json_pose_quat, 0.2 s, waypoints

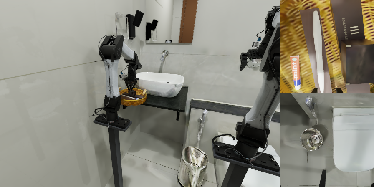R 282 -350 307, 47 2 -88, 2 -100 -2, 95. L 307 347 96, 9 16 -98, 95 -30 3, 21. Camera -502 -73 429, 86 36 -38, 39 -92 0
{"right": {"position": [0.282, -0.350, 0.307], "rotation": [0.010, -0.970, -0.006, -0.243], "gripper": 0.095}, "left": {"position": [0.307, 0.347, 0.096], "rotation": [0.040, -0.801, -0.592, -0.083], "gripper": 0.021}}

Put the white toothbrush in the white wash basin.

{"left": {"position": [0.300, 0.348, 0.086], "rotation": [0.054, -0.790, -0.607, -0.067]}}
